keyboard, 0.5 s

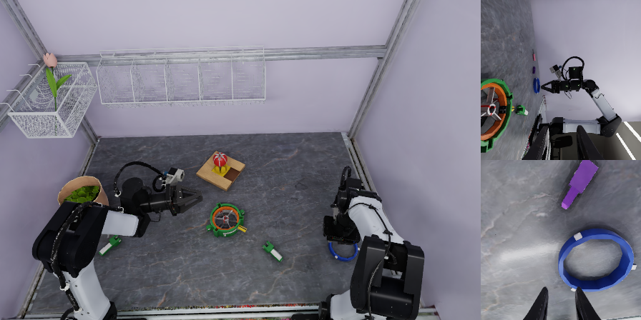R 293 835 346, -1 100 0, 98 1 -21, 28. L -135 729 445, 99 -1 16, 0 -100 -6, 29. Camera 888, 0 78 63, 100 1 0

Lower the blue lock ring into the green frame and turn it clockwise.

R> a1 f27 s8 k1
